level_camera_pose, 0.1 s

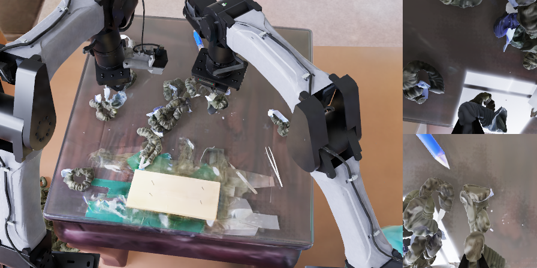R 32 762 480, -5 100 5, 94 6 -33, 7. L -186 766 494, -2 100 -4, 18 -4 -98, 8. Camera 843, 0 90 44, 100 0 0
R508690370495600505594506467007 L453691373498600496518496402008

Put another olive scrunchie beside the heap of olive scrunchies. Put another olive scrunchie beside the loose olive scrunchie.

R518689374491599506598510482003 L449688367500600502516502401003
